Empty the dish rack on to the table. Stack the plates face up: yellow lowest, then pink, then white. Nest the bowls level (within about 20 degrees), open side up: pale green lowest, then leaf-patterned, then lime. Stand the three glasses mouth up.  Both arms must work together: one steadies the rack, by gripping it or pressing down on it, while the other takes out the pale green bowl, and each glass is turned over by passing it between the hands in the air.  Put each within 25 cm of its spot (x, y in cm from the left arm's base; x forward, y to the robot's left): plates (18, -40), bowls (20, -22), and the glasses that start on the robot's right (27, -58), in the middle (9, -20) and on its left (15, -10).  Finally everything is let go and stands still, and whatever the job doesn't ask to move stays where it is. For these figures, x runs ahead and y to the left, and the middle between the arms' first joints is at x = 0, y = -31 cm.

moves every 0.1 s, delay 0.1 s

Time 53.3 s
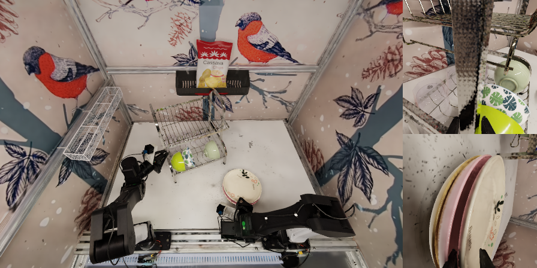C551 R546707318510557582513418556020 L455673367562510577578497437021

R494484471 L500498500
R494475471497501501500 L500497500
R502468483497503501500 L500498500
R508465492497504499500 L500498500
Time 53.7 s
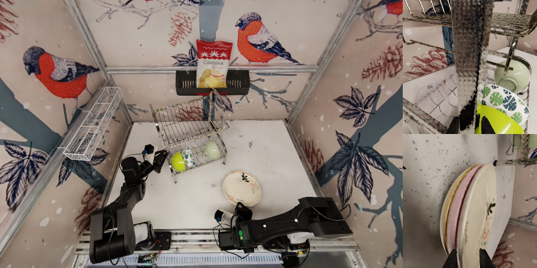C551 R542702311507557582513418556020 L455673367563510577578497437021

R511463498497504498500 L500498500
R510462500497503498500 L500498500
R506473510495503505540 L500497500
R503483520493503512540 L500497500
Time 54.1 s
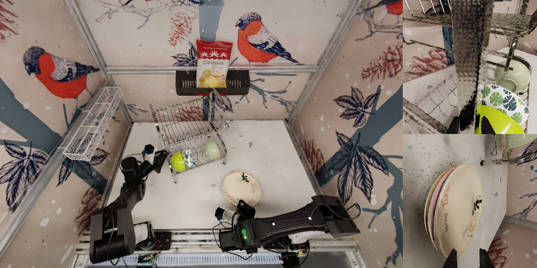C551 R542691311507557582515418556029 L455673367563510577578497437021

R499491527491502518525 L500498500
R491497527491499522505 L500498500
R484502525490496523500 L500498500
R477502525490494525500 L500498500
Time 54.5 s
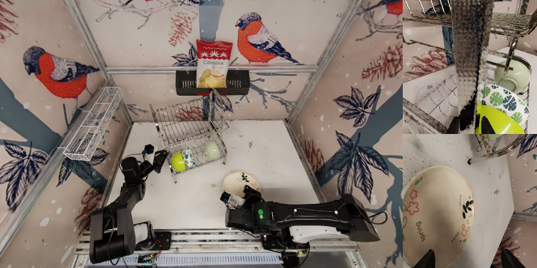C551 R546686321503561579534425557063 L455673367563510577578497437021

R472500525491493527500 L500498500
R469497526491493529500 L500498500
R466495526492492530500 L501498500
R465492527493491532500 L501498500
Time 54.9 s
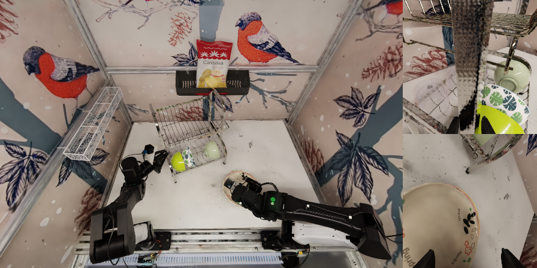C551 R546687331493566574551438560063 L455673367563510577578497437021

R464490527494491533500 L500498500
R463487527495491535500 L499498501
R462484527495491536500 L500498501
R462484528496491536500 L500498500
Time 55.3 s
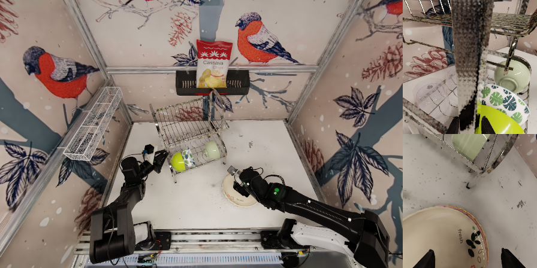C551 R544688342478568570566457562063 L455673367563510577578497437021

R462483529496491536500 L500498501
R462481529497491537500 L500498501
R461479530498492538500 L500498500
R461476532498492538500 L499498501
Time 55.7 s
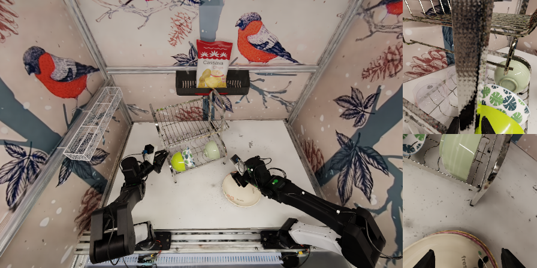C551 R541689352463565566575479563063 L455673367563510577578497437021

R459477531500492535500 L499498501
R460476529501493531500 L500498500
R460471526504493528500 L500498500
R466465520507493523500 L500497500
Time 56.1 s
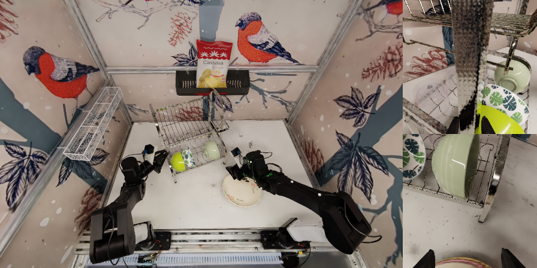C551 R537694360451561562579501562063 L455673367563510577578497437021

R469463518508493519500 L500497500
R470466516509494515500 L500497500
R471471515508494513500 L500497501
R473475513507494511500 L500498500
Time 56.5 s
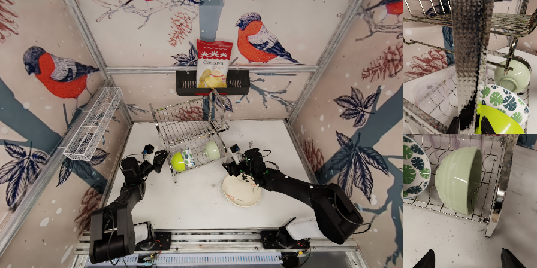C551 R533693365445556562578508562063 L455673367563510577578497437021

R475475512507494510500 L500497500
R474473511507494510500 L500498500
R474474511507494510500 L500498500
R474475510507494510500 L500498501
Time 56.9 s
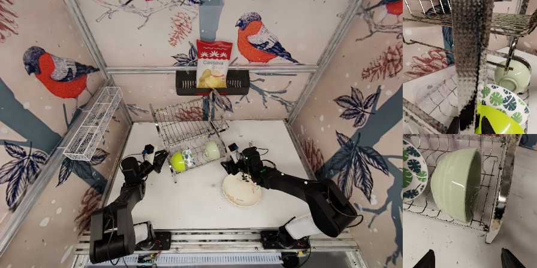C551 R531694367445556562578508562063 L455673367563510577578497437021

R476475508507494510500 L500498501
R478473506507494510500 L500497500
R479471505507494510500 L500497501
R479472504507494510500 L500498501
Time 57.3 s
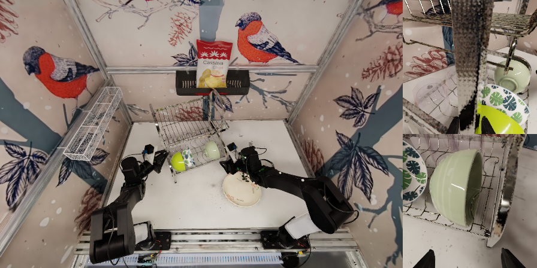C551 R530695368445555562578508562063 L455673367563510577578497437021

R479472504507494510500 L500498500
R479472504507494509500 L499498501
R482475503506495508500 L500498501
R487483502504496506500 L500498500
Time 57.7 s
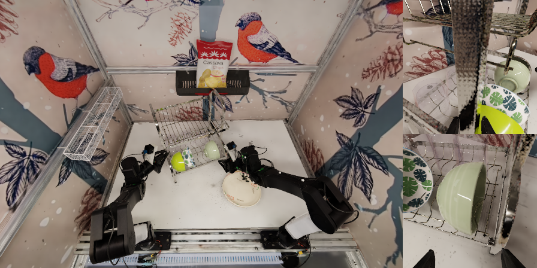C551 R527691369441551563576510564063 L455673367563510577578497437021

R494492501502498504500 L500498501
R498498500 L499497501
L500498500
R501502500 L500498501
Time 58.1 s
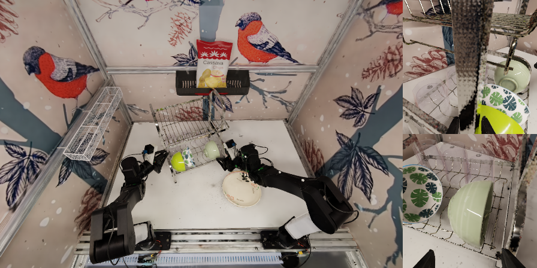C551 R525687370437546563574511566063 L455673367563510577578497437021

R501503500 L500498500
R501503499 L500498501
R501503500 L500498501
R501502500 L500498500
R501502500 L499497501
R501502500 L499498501
R501501500 L500498500
R501501499 L500497500
R496505503499500500500 L500497500
R491508508499499501500 L499497501
R486510511498499502500 L500498500
